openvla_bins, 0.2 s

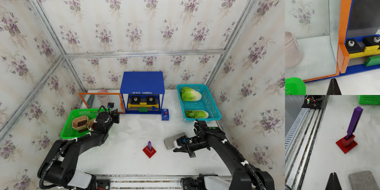R 185 308 678, -80 46 39, -10 -74 66, 0. L -183 111 860, 21 -49 85, 98 15 -16, 0. Camera 860, -3 -66 -75

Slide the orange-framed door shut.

128 128 128 128 128 128 0 137 118 143 127 128 128 0
